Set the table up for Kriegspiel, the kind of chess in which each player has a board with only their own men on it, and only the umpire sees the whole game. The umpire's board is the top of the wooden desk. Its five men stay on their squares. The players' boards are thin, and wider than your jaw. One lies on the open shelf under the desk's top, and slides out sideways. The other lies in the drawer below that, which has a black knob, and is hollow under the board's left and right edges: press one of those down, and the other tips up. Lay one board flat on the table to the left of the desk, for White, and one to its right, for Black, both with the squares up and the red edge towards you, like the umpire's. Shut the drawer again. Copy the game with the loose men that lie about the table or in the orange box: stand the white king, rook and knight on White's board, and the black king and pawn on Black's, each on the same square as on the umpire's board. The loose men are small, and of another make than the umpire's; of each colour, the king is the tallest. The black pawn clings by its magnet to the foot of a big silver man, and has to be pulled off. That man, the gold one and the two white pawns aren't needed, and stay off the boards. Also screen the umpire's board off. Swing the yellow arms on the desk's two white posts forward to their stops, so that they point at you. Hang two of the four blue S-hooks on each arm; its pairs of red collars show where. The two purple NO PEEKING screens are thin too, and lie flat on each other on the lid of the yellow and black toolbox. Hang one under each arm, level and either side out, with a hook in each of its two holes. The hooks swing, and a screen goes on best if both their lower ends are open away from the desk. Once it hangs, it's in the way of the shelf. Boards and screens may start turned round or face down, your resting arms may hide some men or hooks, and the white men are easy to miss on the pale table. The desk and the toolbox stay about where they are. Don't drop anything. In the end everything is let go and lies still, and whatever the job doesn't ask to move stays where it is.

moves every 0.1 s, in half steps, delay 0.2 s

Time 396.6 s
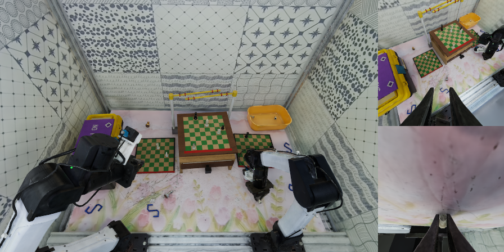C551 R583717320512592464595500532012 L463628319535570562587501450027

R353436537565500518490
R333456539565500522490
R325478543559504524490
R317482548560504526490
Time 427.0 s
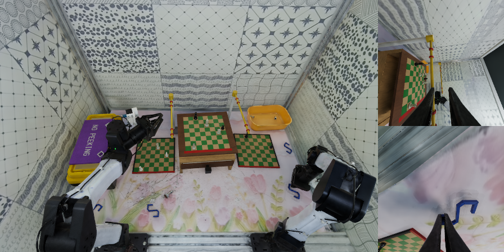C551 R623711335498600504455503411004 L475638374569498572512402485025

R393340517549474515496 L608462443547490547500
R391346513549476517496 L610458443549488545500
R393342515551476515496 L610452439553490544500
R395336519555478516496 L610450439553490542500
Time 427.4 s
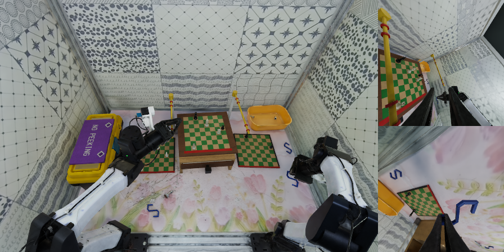C551 R610686339493595530465526410004 L495630361573495568531413461025

R395334517555478516496 L612458441553490542500
R395336513555478516496 L620470444551490543500
R397332511555478516496 L622476444549490543500
R401328512557478516496 L620472442549492541500
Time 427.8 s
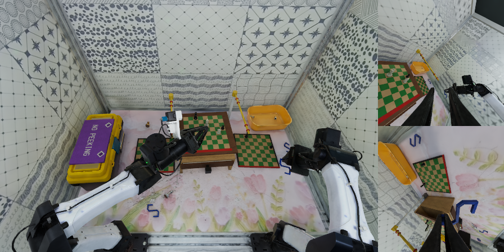C551 R595665343483585551474546415004 L518624348577493563543433440025

R403320512561476518496 L607468451546494535500
R405316512563476518496 L597470460542498531500
R405308510567474518496 L577476483533496522500
R405302506569474518496 L566480498525498516500
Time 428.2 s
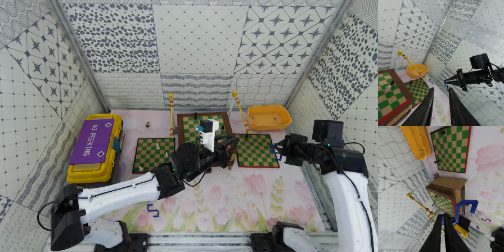C551 R580644346471570566481563425004 L540621336580494559552457426025

R410306500567474518496 L547478515515496509500
R416312495565474518496 L537470524512496503500
R437346490553478515496 L519472517508498501500
R455376485543484513496 L507480510
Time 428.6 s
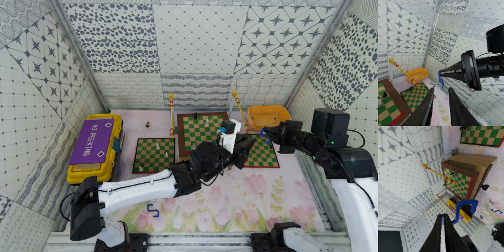C551 R565624348456551574486577438004 L551620336581494559555469422025

R479410485532492508496 L500490502
R493428484526496506496 L500494502
R503438486524500506496 L500494502
R503444486522500503496 L500494502
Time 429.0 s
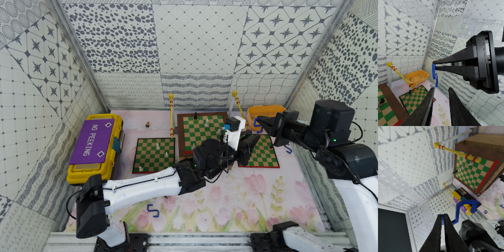C551 R555610348446538575487585448004 L553617337580492559555471422025

R503446484522500503496 L500494502
R503446484522498503496 L500494502
R503450484522498503496
R503460486518498503496
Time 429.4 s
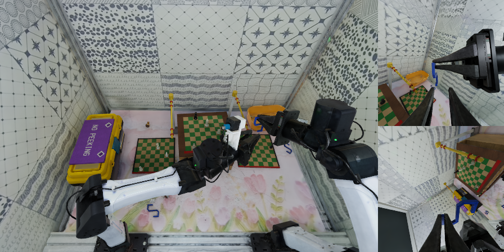C551 R555609348446536576487585450004 L553616337580492559555472421025

R503476490510500501496
R502490498
hold
R500510504
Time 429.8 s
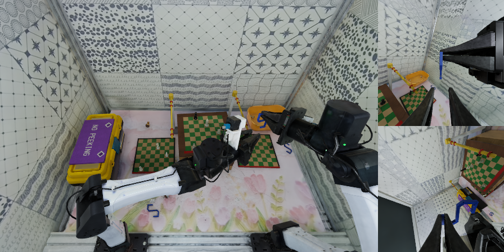C551 R556602346445528579485589458004 L553616338580492559555472421025

R498512504
R498510504
R500510504
R500508502
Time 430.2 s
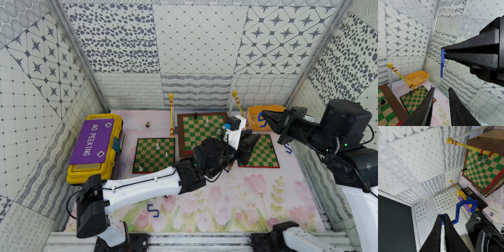C551 R556602346445528579485590458004 L553616338580492559555472421025

R500506500
R500506498
R500506498
R500506498
R500504498 L519508513496502504500
L540518527493506510500
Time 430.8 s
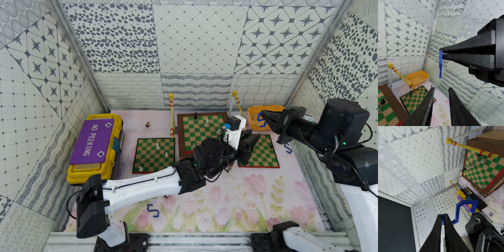C551 R556603347445529579486589457004 L553616338580492559555472421025

L546512535493504508500
L540506529496506506500
L529496516498506502500
L523482510498504498500
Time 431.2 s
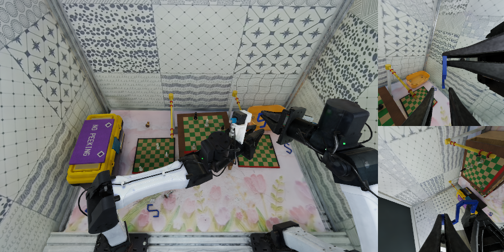C551 R556603346445529578486589457004 L558617343580495560557473422025

L514486503
L510496499
L504506494
L504506496
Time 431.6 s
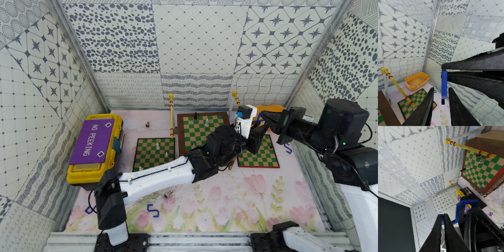C551 R556603346445529578486589457004 L562614346580494560556473422025

L504506494
L504504496
L504504496
L504502496
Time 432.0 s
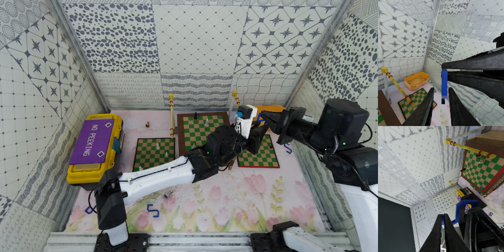C551 R556603346445529578486589457004 L562615346580495560556472422025

L502502498
L502502498500502500474
L500500498500502498474
L500500500500500498491
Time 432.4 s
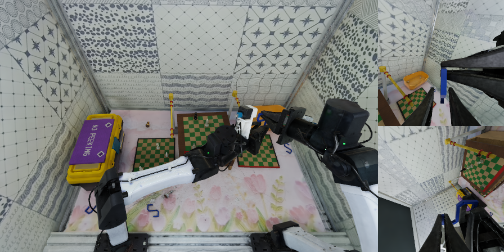C551 R556603346445529578486589457004 L562615345581495559555472422017

hold
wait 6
R500500500500498502514
R500500500500498502513
R500500500500500502511
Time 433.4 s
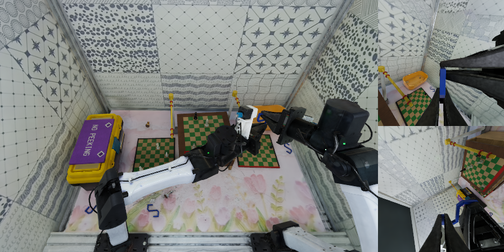C551 R556603346445529578486589457005 L562615345581495558555471421004

hold
hold
R502498504
R509498479498496500500
